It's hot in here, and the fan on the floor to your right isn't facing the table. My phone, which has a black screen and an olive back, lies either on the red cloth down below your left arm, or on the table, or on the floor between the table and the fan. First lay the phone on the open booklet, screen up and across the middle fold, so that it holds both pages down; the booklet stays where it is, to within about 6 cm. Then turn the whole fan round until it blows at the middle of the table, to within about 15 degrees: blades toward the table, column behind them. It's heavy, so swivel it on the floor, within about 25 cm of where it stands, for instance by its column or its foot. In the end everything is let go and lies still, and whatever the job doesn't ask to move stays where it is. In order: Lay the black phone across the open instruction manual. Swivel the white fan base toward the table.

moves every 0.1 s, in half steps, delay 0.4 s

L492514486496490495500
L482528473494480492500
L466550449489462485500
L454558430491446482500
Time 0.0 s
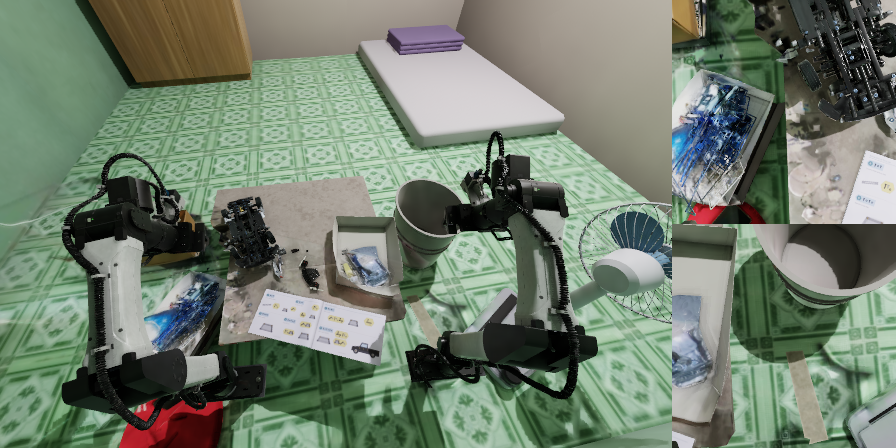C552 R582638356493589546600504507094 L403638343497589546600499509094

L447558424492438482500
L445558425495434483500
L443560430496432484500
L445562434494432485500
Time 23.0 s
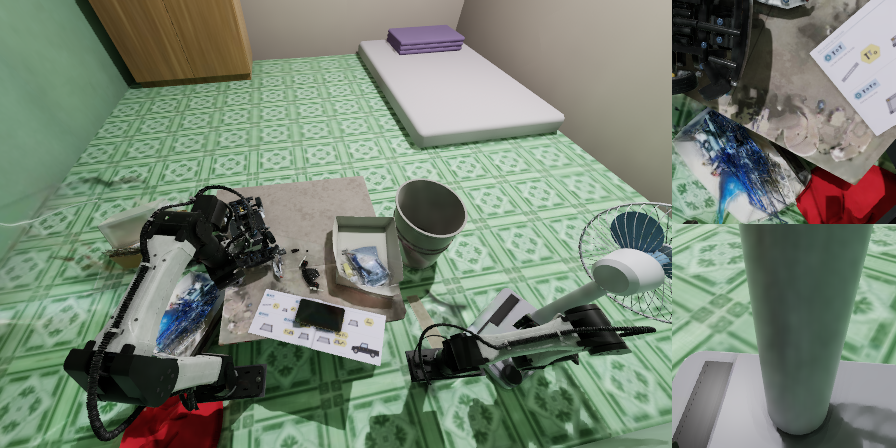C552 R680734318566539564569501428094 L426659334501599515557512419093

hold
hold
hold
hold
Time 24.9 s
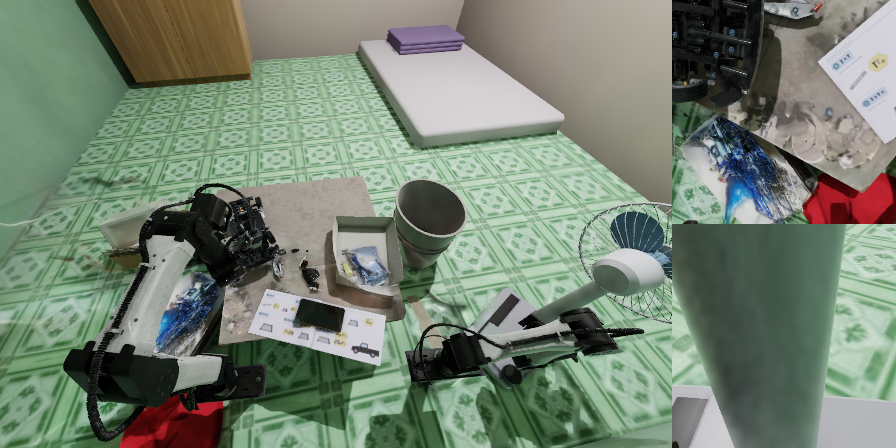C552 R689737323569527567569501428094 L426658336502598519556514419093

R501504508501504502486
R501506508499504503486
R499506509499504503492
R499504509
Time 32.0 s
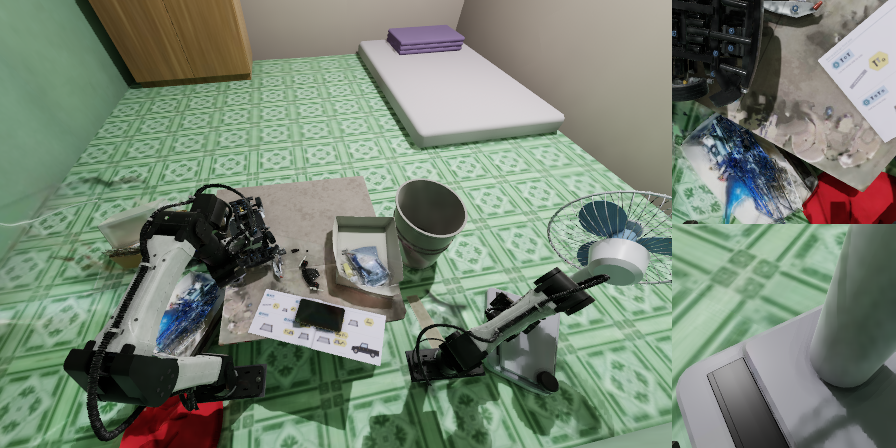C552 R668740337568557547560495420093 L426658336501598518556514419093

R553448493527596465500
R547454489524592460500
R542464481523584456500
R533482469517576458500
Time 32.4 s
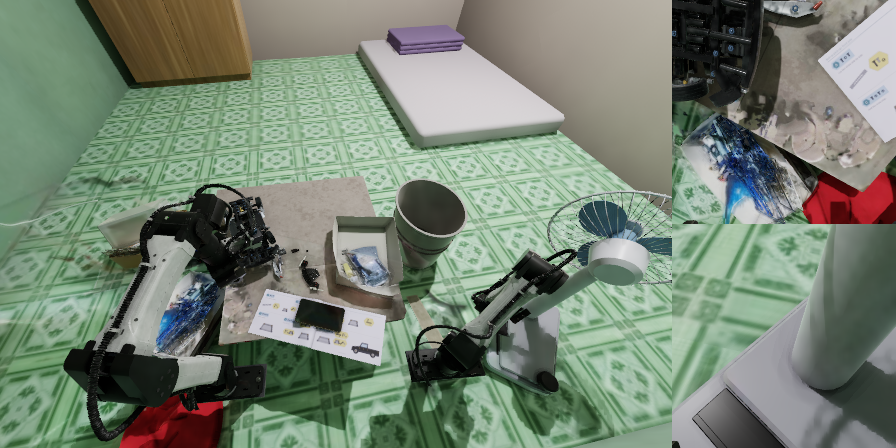C552 R668739342583553521530489405093 L426658336501598518556514419093

R526492457516562465500
R524490458516550470500
R521486463520538475500
R518486471521528478500
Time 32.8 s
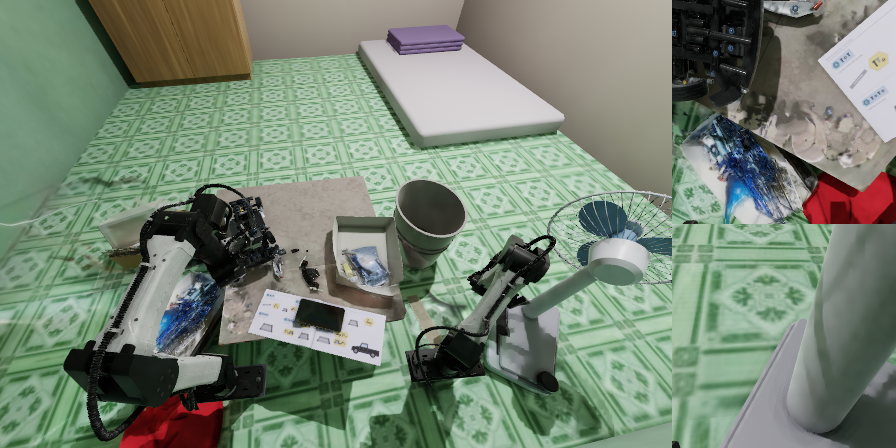C552 R673733348592540497502490401093 L426658336501598518556514419093

R513490475523522482500
R514492477523518482500
R514492481522518485500
R514492481522518485500
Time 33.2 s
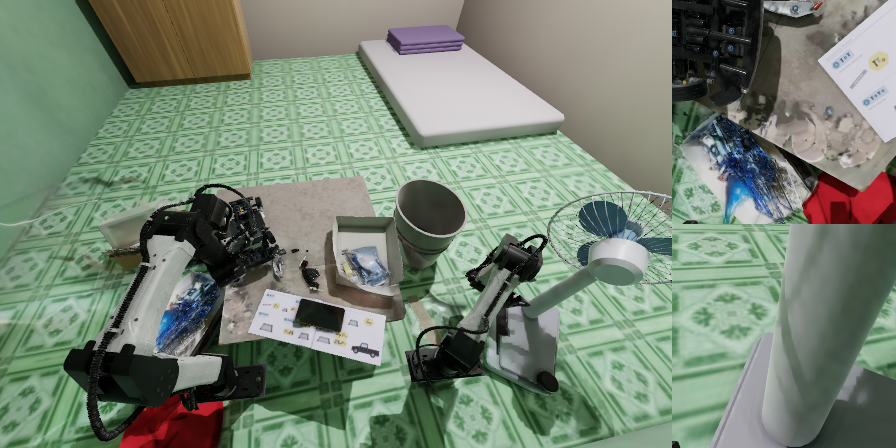C552 R675733346593530479482487403093 L426658336501598518556514419093

R515490485522514485500
R513490490521510487500
R510490494515508489500
R509492496512506493500
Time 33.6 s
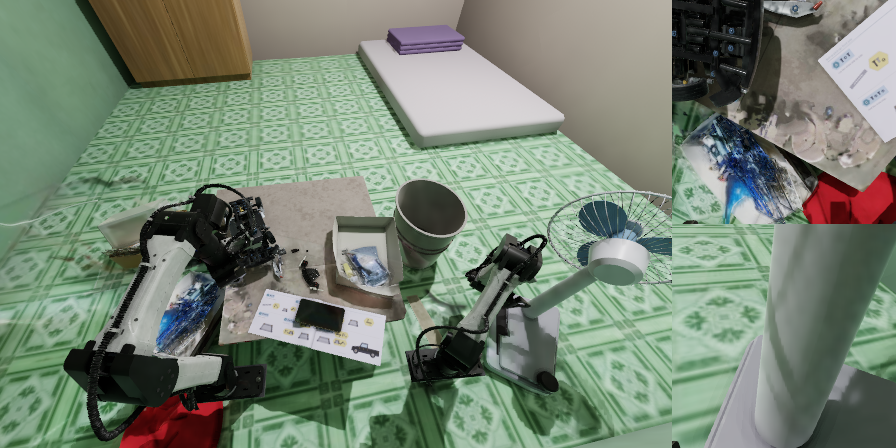C552 R674733345593529476480487403093 L426658336501598518556514419093

R507494497507502495500
hold
hold
R497504499
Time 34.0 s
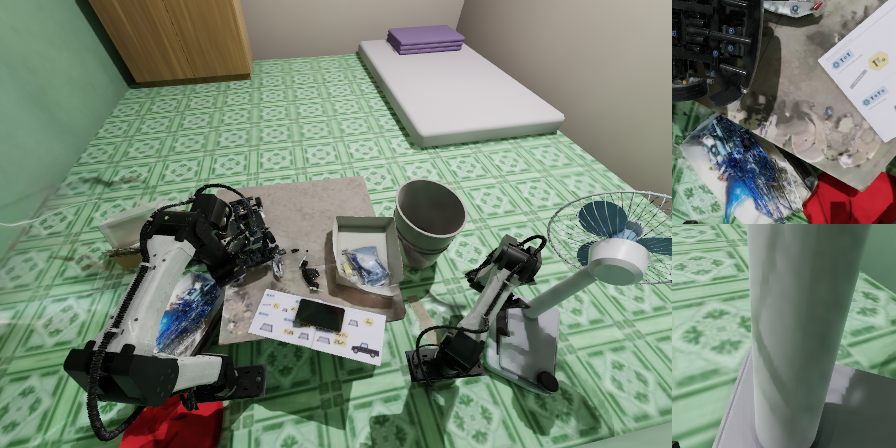C552 R675733344593526474475494403093 L426658336501598518556514419093

R497504499
R497506499495498504500
R497506499
R497506499
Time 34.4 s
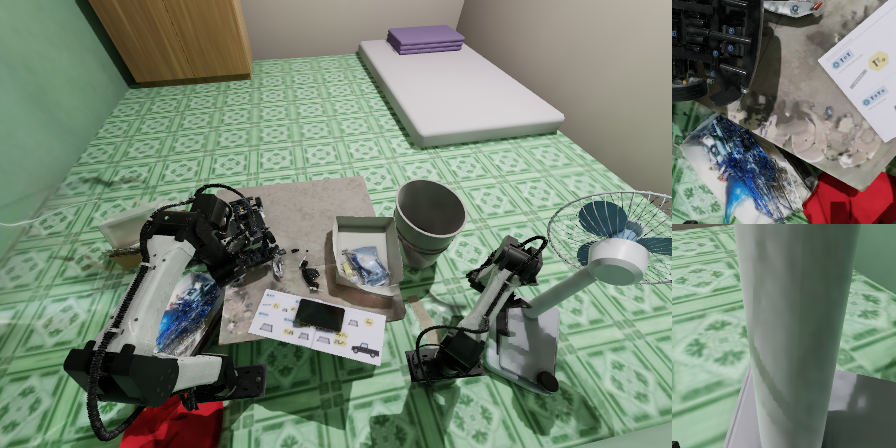C552 R676732344593524473472500404093 L426658336501598518556514419093

R497504499
R497504499
R497504499
R510504494
R525502487497500499500
R545500484
R559498484500498496500
R563492496503496492500
R563484506507494491500
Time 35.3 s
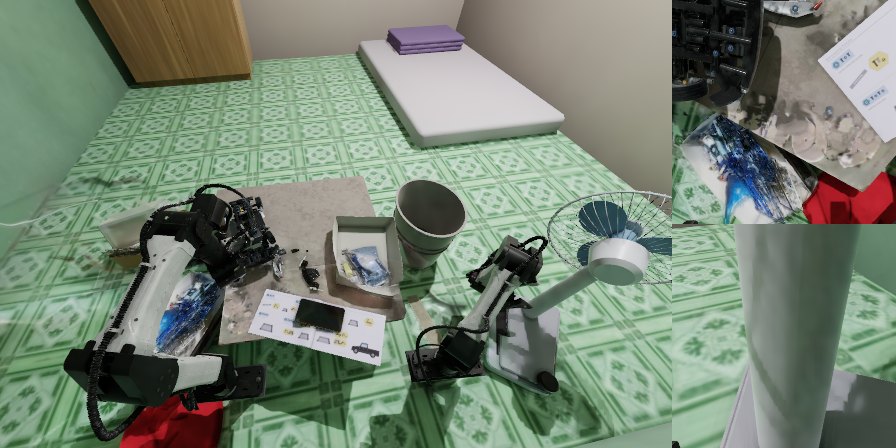C552 R677732343593525473472498404093 L426658336501598518556514419093

R551484514508494492500
R543484515508494492500
R528484516508494492500
R520488518508494492500
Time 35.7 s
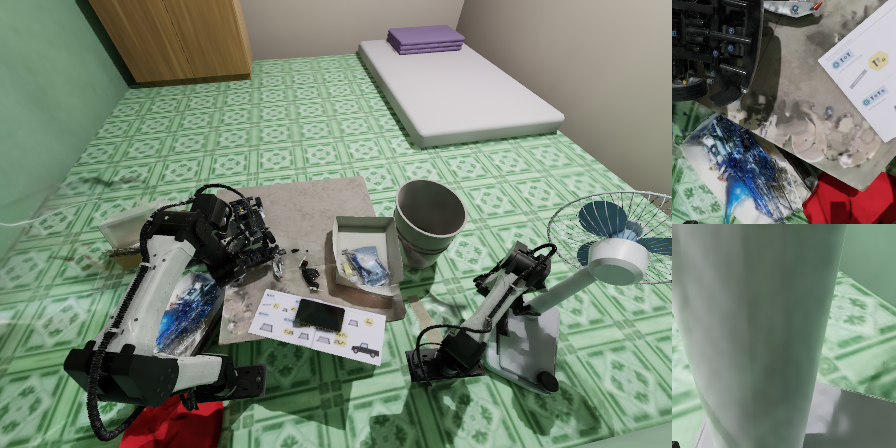C552 R682734337592525469470493405093 L426658336501598518556514419093

R514488518508496494487
R514486518510496494487
R513486516510496492492
R513486516510496492500
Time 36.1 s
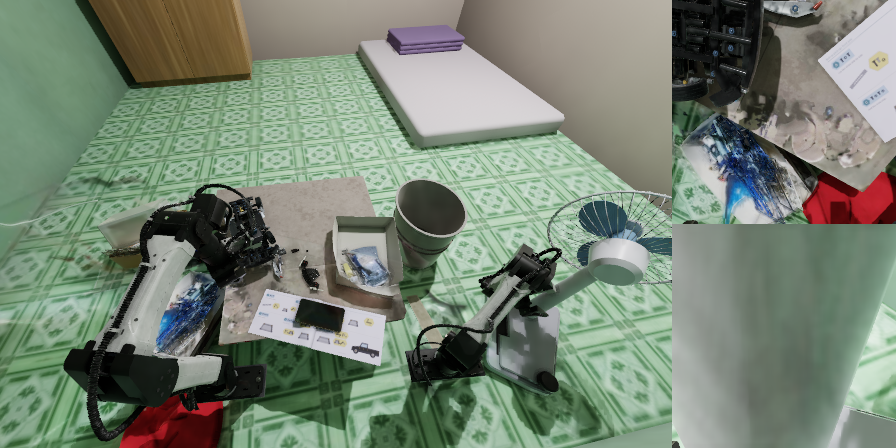C552 R688734337592524470471493405093 L426658336501598518556514419093

R511486515508498492500
R506492510505498496500
R502496506504500498460
R501498502502500499460
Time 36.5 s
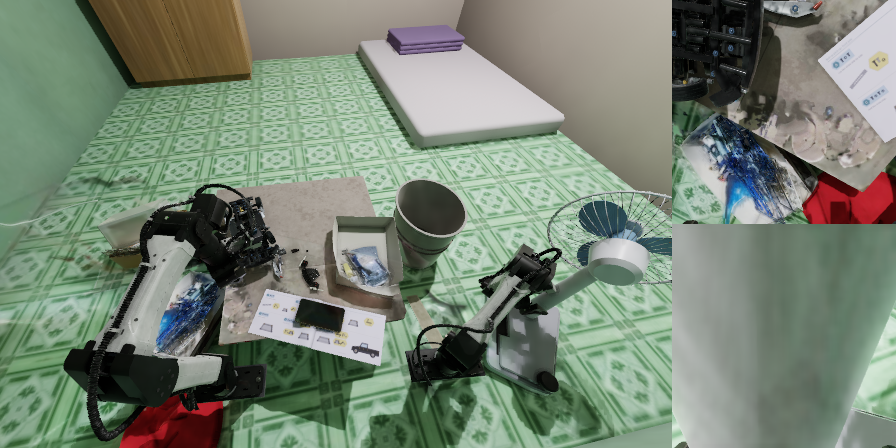C552 R688734337593524471472494404080 L426658336501598518556514419093

R502498504502500499460
R500498494498502501460
R500498494498502501460
R500498494498502501460
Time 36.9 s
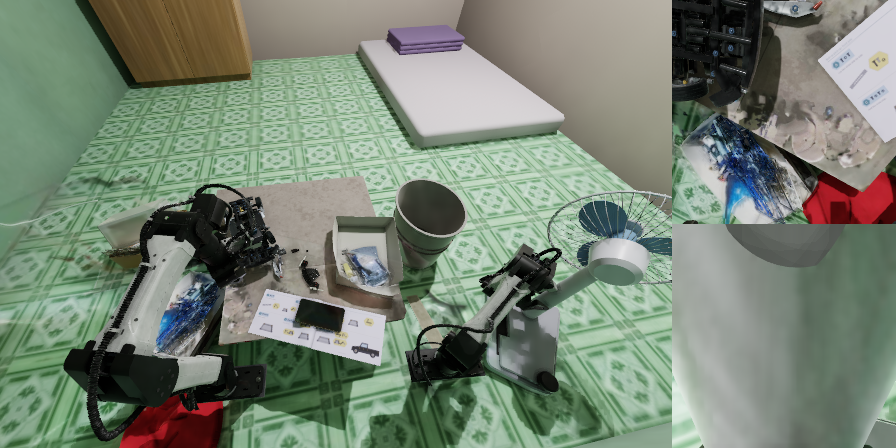C552 R690733339594523473473498404056 L426658336501598518556514419093

R500504504497488503490
R502510516497474508490
R504512524495462509490
R507514532494452511490
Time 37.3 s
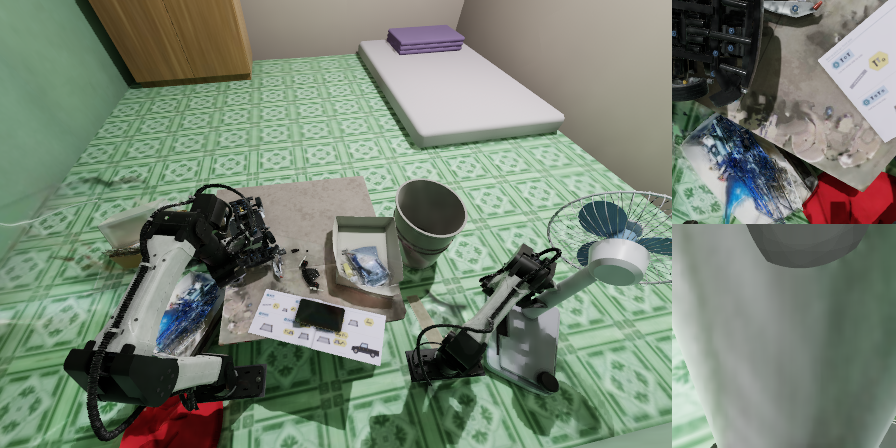C552 R690733340594523474473499404052 L426658336501598518556514419093

R508512540494444511490
R510512546493438509490
R511504552492430508490
R513496557493424503490
R513486562493418499490
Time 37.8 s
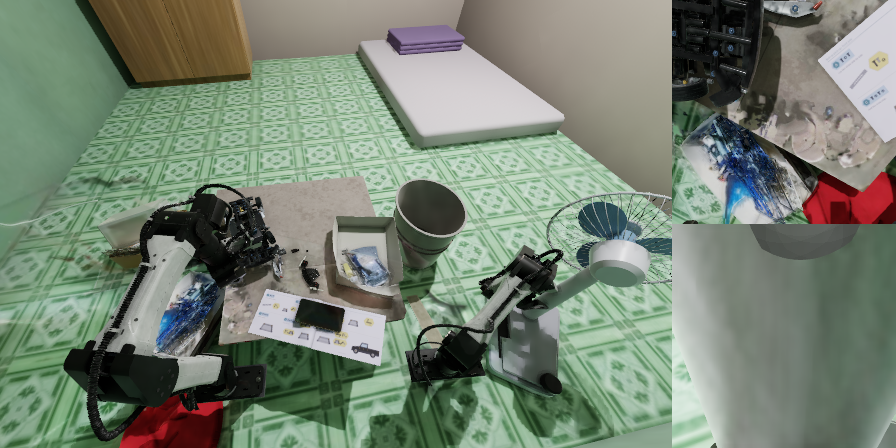C552 R690733338595523478478499402052 L426658336501598518556514419093

R514478570496412495490
R512468577496408491490
R509460585496406486490
R503454592496404484490
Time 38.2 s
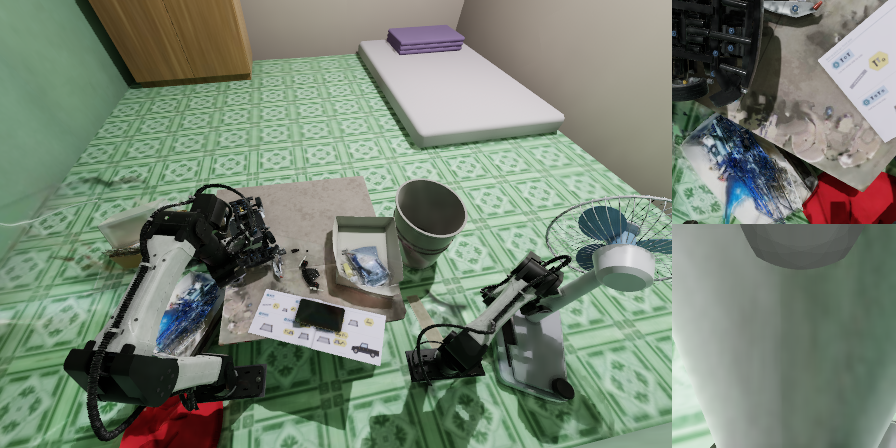C552 R691733335597523490490499400052 L426658336501598518556514419093

R498452594495402483490
R493446598495402478490
R487440605496398476490
R484430613496396469490
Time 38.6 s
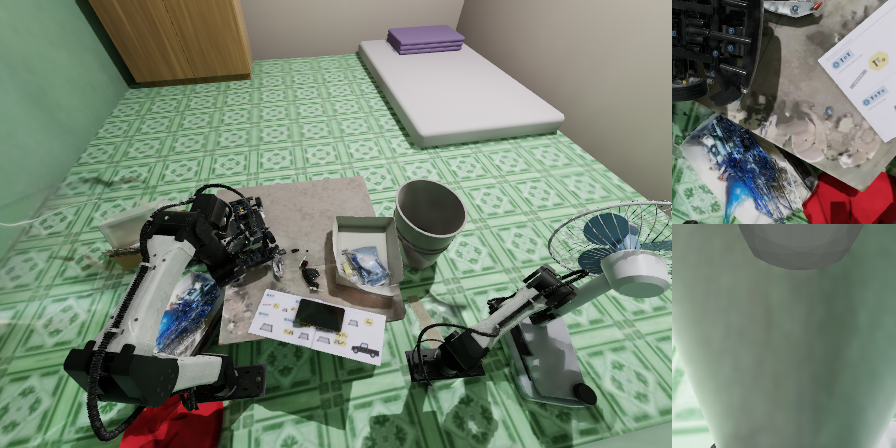C552 R696732331597523510510500401052 L426658336501598518556514419093

R481418621496394465490
R477414628497390462490
R474412632497388460490
R470410636498386458490
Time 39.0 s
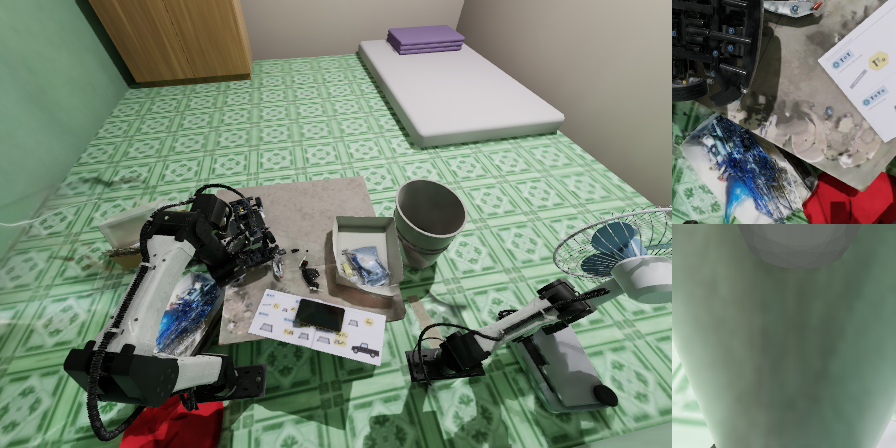C552 R699732327594523526527500404052 L426658336501598518556514419093

R465408636500384457490
R459408636500384457490
R455406633500384457490
R451406628501386454490
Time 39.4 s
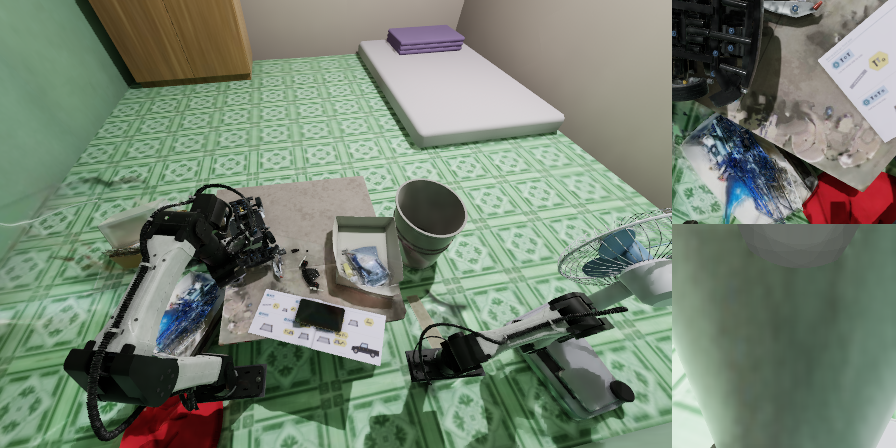C552 R704732325585523547549500413052 L426658336501598518556514419093

R449406623504386453490
R446406620507388454490
R443406619507388454490
R440406616511388452490
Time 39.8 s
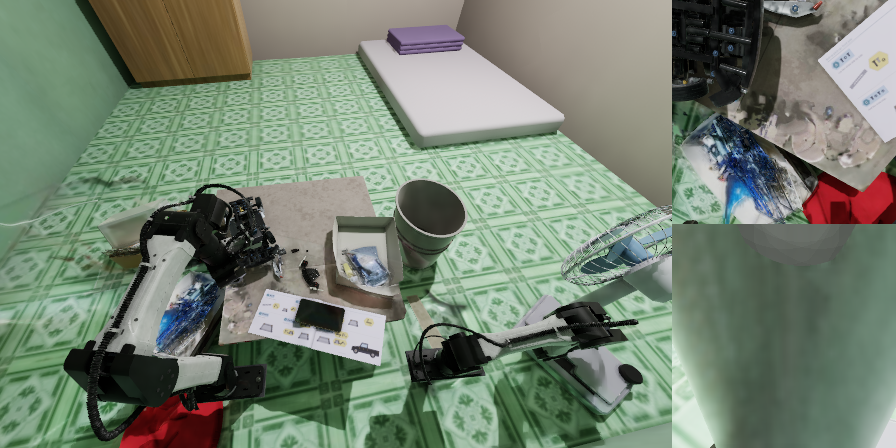C552 R707732328572523565567500426052 L426658336501598518556514419093

R441406609512390452490
R440406607516392455490
R440404605518392454490
R450428577514424466490
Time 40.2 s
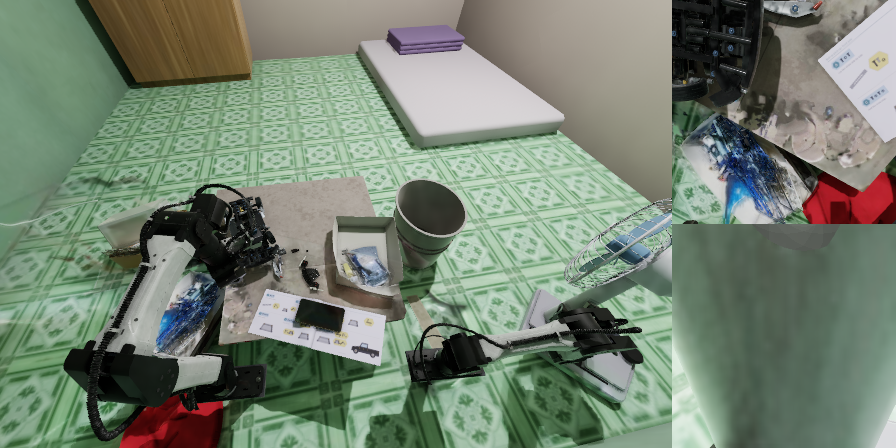C552 R710732332552523582585501447052 L426658336501598518556514419093

R500500500500500500490
R500500500500500500490
R489498505
R487498510
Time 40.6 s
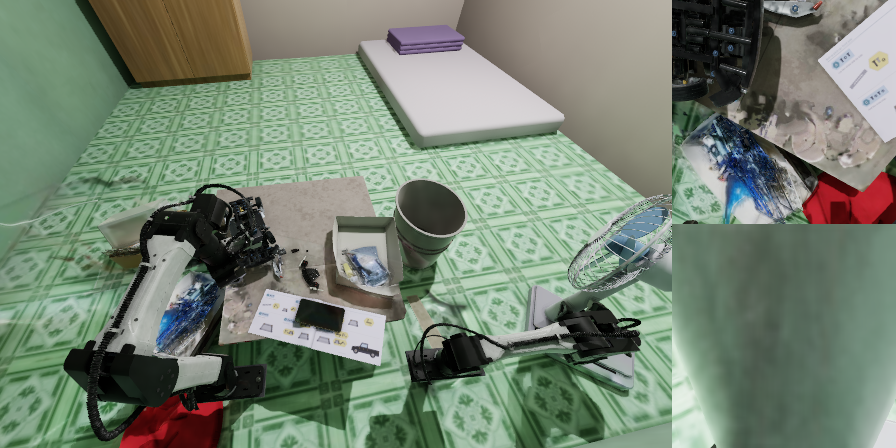C552 R713732335540522589591501459051 L426658336501598518556514419093

R488498507
R488498507
R488498507499498498540
R488498507499498498540
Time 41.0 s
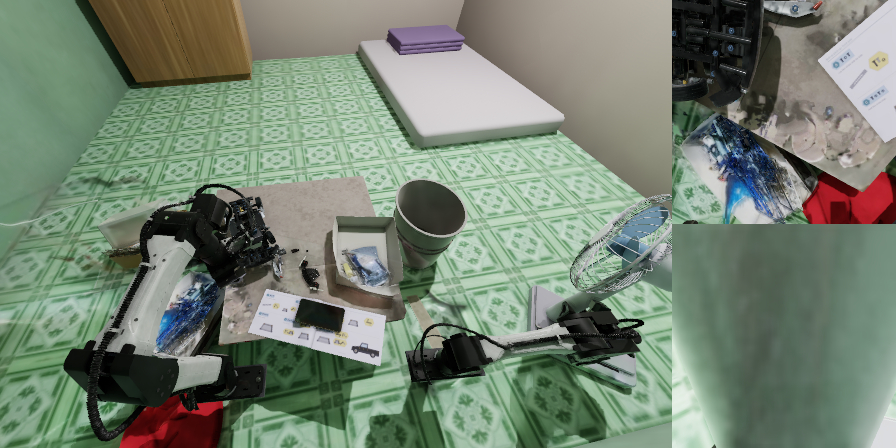C552 R714732335539522589592501460051 L426658336501598518556514419093

R490496506500498500536
R499486507501498497505
R503482507
R503484507
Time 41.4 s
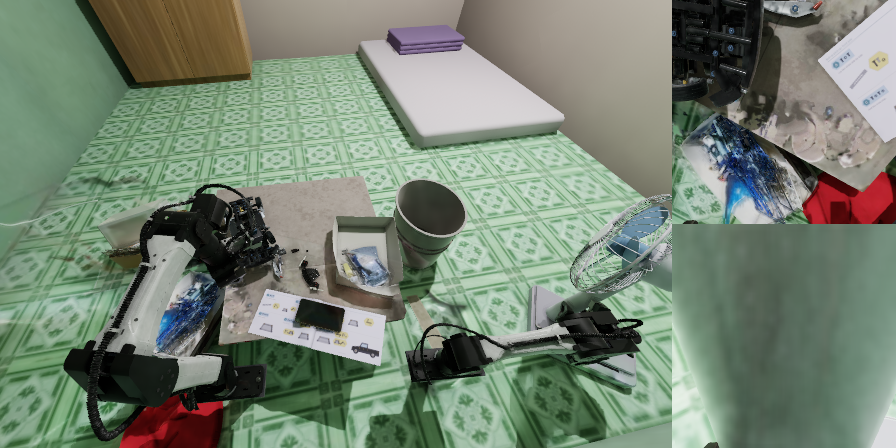C552 R714733335540522589591501459073 L426658336501598518556514419093

R502486506
R502486506
R497488493
R491488478502498504500
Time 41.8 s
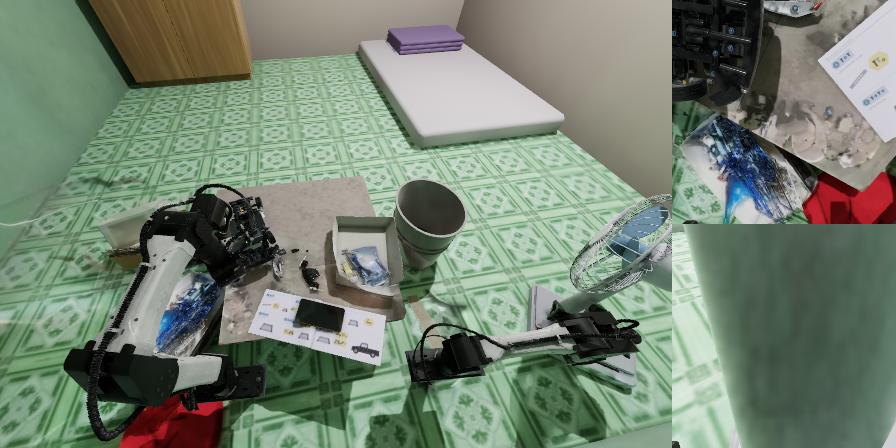C552 R713734334540523589591501459093 L426658336501598518556514419093

R480492452
R471496430499498503500
R464506418495508504500
R459516417493516505500
R459516454493532505500
R469512483494546500500
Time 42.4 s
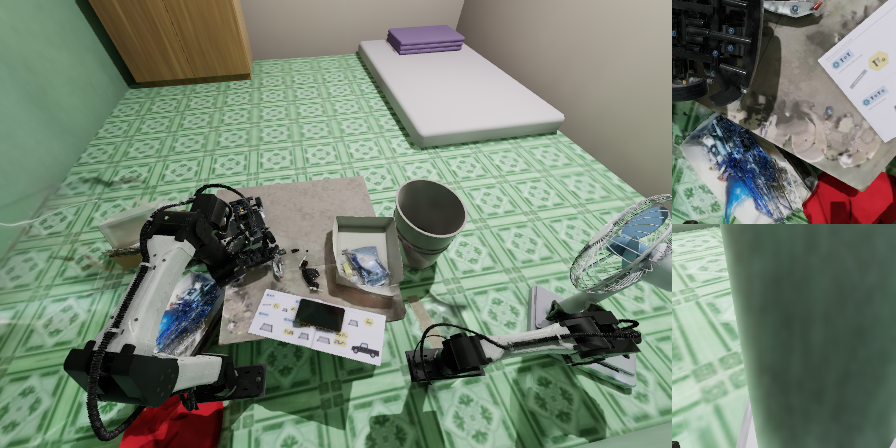C552 R710734333539523589591501460093 L426658336501598518556514419093

R482502503497558497500
R496486512499566492500
R508474514500572489500
R516466507502576488500
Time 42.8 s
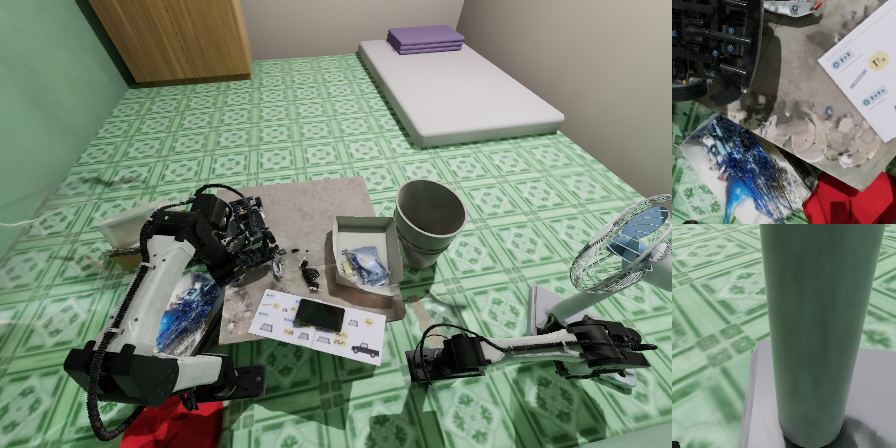C552 R703736322544527585588504453093 L426658336501598518556514419093

R522464502504580488500
R523464499504582488500
R523468497504584490500
R519472494505584491500
